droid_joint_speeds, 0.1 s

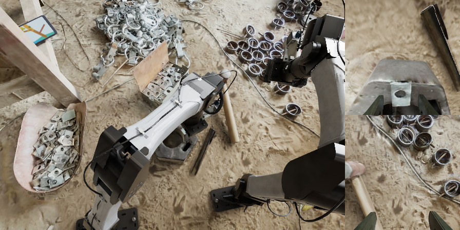R joints -28 89 83 -58 -3 -6, 330 -398 191, 42 -17 -89, -37 -93 0, 63. L joints -52 124 110 -78 0 18, 252 -95 73, -3 3 -100, -94 -33 1, 45. Camera 45 4 682, 40 -8 -91, -19 -98 0

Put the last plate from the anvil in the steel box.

[0.00, 0.00, 0.00, 0.00, 0.00, 0.00, 0.30, 0.01, 0.00, 0.02, -0.01, 0.01, 0.00, 0.50]
